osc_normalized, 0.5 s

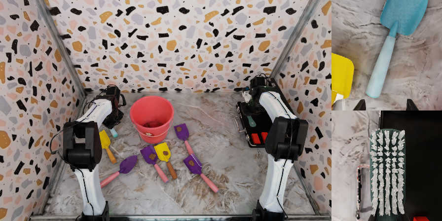R 510 -386 103, 31 -16 -94, 7 -98 19, 21. L 451 332 93, 26 22 -94, 81 -59 9, 39. Camera -132 58 876, 65 0 -76, 0 -100 0

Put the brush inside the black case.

[0.245, -0.212, -0.166, -0.018, -0.110, -0.072, 1.00, 0.000, 0.000, 0.000, 0.000, 0.000, 0.000, 0.14]
